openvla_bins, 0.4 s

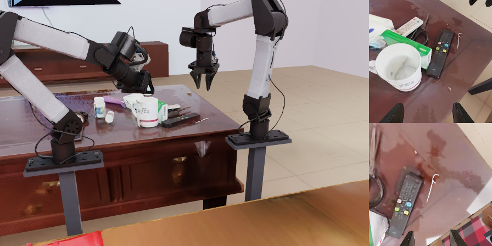R 73 -139 1220, 1 89 46, 90 19 -39, 38. L -132 -110 1080, 42 32 85, 88 9 -47, 51. Camera 424, 0 -94 -34

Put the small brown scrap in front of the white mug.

120 149 131 119 144 135 90 143 155 145 139 148 133 124
